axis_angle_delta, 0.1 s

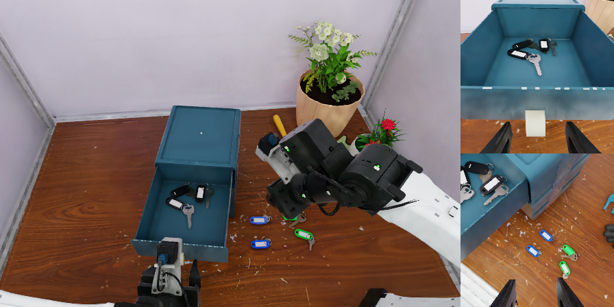R 223 -121 247, 46 33 -83, 58 -82 0, 37. L 121 81 176, 89 -16 -43, -17 -99 1, 56. Camera -115 4 776, 65 -6 -76, -9 -100 0

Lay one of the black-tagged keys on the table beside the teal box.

right position: 0.0 0.0 0.0; rotation: 0.06 0.46 0.89 0.1; gripper: 3.7
left position: 0.0 0.4 0.1; rotation: 0.84 -0.46 -0.28 1.3; gripper: 6.6
